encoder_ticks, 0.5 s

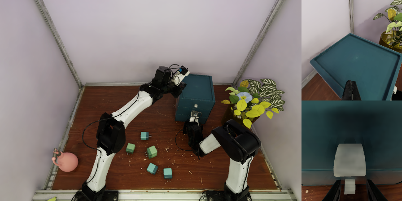R joints 28 111 32 50 34 16, 406 -193 43, 90 -15 -40, -15 -99 2, 38. L joints -38 128 122 -17 20 11, 486 -120 273, 50 -78 -37, -85 -52 -3, 0. Camera -122 48 893, 63 1 -78, 1 -100 0
2362,3306,2408,2615,2433,2226,38,1616,3500,3431,1860,2270,2170,0

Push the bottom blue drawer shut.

2358,3318,2421,2638,2413,2220,38,1616,3603,3577,1820,2284,2169,0
